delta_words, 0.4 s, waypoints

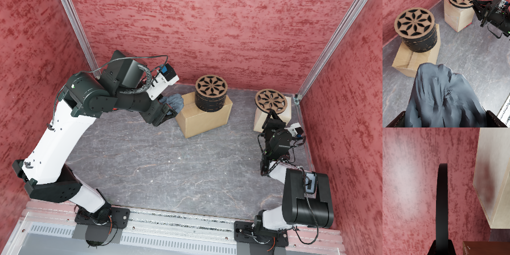R 350 691 548, 16 -3 99, -1 100 3, 9. L -59 494 412, 60 68 42, 57 0 -82, 74. Camera 904, 2 83 56, 100 -3 0

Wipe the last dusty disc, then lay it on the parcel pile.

R left 51 up 25 near 32 tipnear 2 ccw 8 close 9 L left 1 down 2 near 1 tipnear 1 tipleft 1 close 41
